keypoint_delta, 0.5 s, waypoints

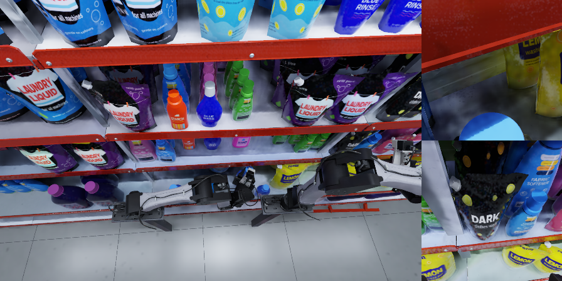R 605 713 294, 10 57 82, 99 -8 -7, 92. L 198 1056 365, 41 19 89, 90 8 -43, 40. Camera 941, 0 89 46, 100 0 0

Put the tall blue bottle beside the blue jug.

R500500500495500501504499500 L445489458449491527519497489
